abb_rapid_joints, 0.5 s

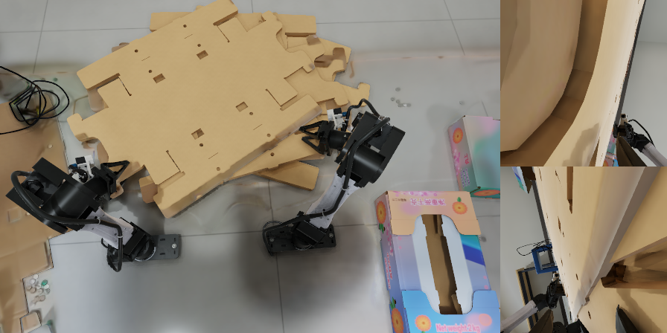R joints -37 114 62 -59 -65 -19, 310 -271 78, 43 81 -39, -23 -32 -92, 48. L joints 54 99 34 -39 67 13, 233 285 54, 68 -62 -39, 31 -24 92, 47. Camera -146 -32 1007, 36 -6 -93, -7 -100 4
T_ROB_R: MoveAbsJ [-37.1,114.4,61.7,-58.6,-65.0,-19.3], vmax, fine, tool0;
T_ROB_R: g_MoveTo 48.2;
T_ROB_L: MoveAbsJ [53.5,98.7,33.6,-39.2,66.7,13.3], vmax, fine, tool0;
T_ROB_L: g_MoveTo 46.8;

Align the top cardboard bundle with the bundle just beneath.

T_ROB_R: MoveAbsJ [-37.1,113.2,62.1,-58.4,-65.0,-19.2], vmax, fine, tool0;
T_ROB_R: g_MoveTo 48.1;
T_ROB_L: MoveAbsJ [53.6,96.8,33.3,-38.6,66.7,11.7], vmax, fine, tool0;
T_ROB_L: g_MoveTo 22.0;
